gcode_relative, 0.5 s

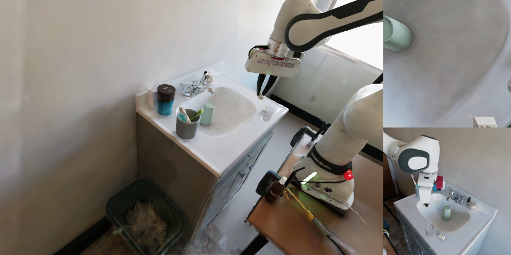R 326 -39 160, -4 7 -100, -71 -70 -2, 17. Camera 117 742 579, 41 -63 -66, -75 -65 15

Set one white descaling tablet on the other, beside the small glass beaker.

G91 G1 X-4.4 Y-57.5 Z-12.5 A1.0 B0.5 C-14.2 S10.9
